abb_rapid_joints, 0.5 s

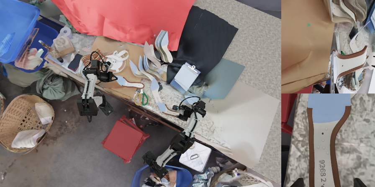R joints 12 133 111 -77 -29 -106, 389 -146 63, -24 45 -86, 90 44 -2, 58. L joints 48 62 44 -66 47 3, 204 353 149, 60 -44 -67, 42 -54 73, 2. Camera 75 -70 1344, 15 17 -97, 74 -67 0
T_ROB_R: MoveAbsJ [11.5,133.1,111.2,-77.4,-29.3,-106.5], vmax, fine, tool0;
T_ROB_R: g_MoveTo 58.1;
T_ROB_L: MoveAbsJ [48.4,62.3,43.7,-65.5,47.5,2.6], vmax, fine, tool0;
T_ROB_L: g_MoveTo 1.9;

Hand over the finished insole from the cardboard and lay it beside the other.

T_ROB_R: MoveAbsJ [14.9,127.9,118.8,-84.5,-30.5,-95.8], vmax, fine, tool0;
T_ROB_L: MoveAbsJ [25.4,62.7,47.5,-52.2,43.1,-19.5], vmax, fine, tool0;
T_ROB_L: g_MoveTo 0.0;
